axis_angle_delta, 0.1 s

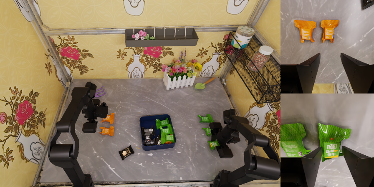R 220 -350 19, -1 12 -99, -100 0 1, 44. L 324 295 125, 0 0 -100, -100 0 0, 44. Camera -116 53 898, 63 -1 -78, -3 -100 -1

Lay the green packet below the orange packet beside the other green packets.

right position: 0.0 0.0 0.2; rotation: -0.96 0.26 0.09 0.3
left position: 0.0 0.0 0.0; gripper: 4.4
